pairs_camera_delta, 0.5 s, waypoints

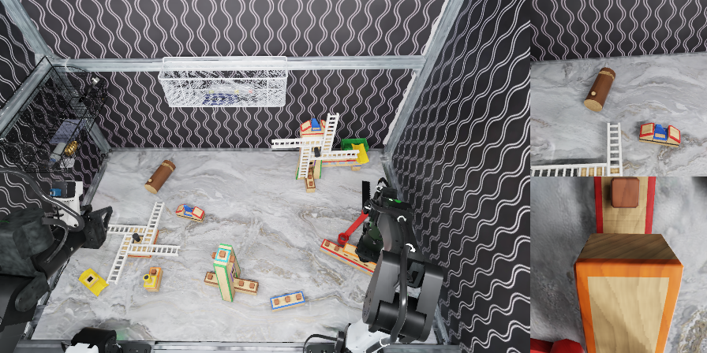R 294 229 875, 1 62 79, -50 68 -53, 31. L -378 78 676, 10 -44 89, 99 6 -8, 45. Camera 914, -1 -62 -79

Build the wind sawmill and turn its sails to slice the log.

R: position x=-1 y=+1 z=+2 rotation rx=-0.5 ry=-0.4 rz=-0.2 grip=-31 | L: position x=+0 y=+0 z=+0 grip=+1
